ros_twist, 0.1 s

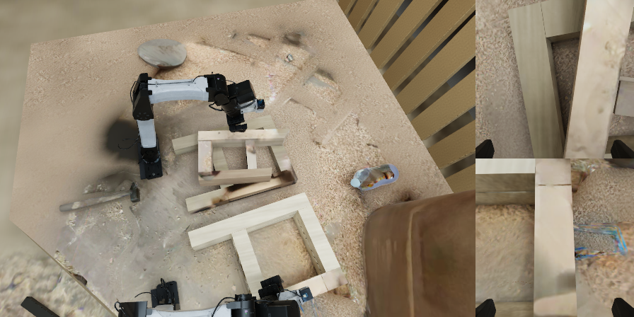R 382 -353 173, 58 5 -82, 9 -100 0, 93. L 401 302 178, 33 10 -94, -10 -99 -14, 94. Camera 242 -306 1106, 10 43 -90, 97 -23 0

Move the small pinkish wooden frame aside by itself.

right_twist: {linear: {x: 0.000, y: 0.000, z: 0.000}, angular: {x: 0.00, y: 0.00, z: 0.00}}
right_gripper: {position: 0.095}
left_twist: {linear: {x: 0.014, y: 0.011, z: 0.010}, angular: {x: 0.02, y: -0.05, z: 0.01}}
left_gripper: {position: 0.094}
